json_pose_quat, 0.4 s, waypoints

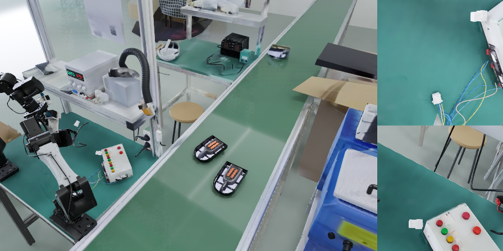R 167 -139 288, 85 31 -43, 43 -88 22, 47. L 199 73 243, 26 -33 -91, 45 -79 41, 11. Camera -316 -1040 1018, 67 43 -60, 54 -84 1
{"right": {"position": [0.167, -0.139, 0.288], "rotation": [0.028, -0.808, -0.248, -0.534], "gripper": 0.047}, "left": {"position": [0.199, 0.073, 0.243], "rotation": [0.196, 0.943, 0.257, 0.084], "gripper": 0.011}}

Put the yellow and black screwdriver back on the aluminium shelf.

{"right": {"position": [0.222, -0.273, 0.247], "rotation": [0.002, -0.855, -0.046, -0.517], "gripper": 0.048}, "left": {"position": [0.195, 0.126, 0.268], "rotation": [0.120, 0.964, 0.059, 0.230], "gripper": 0.000}}
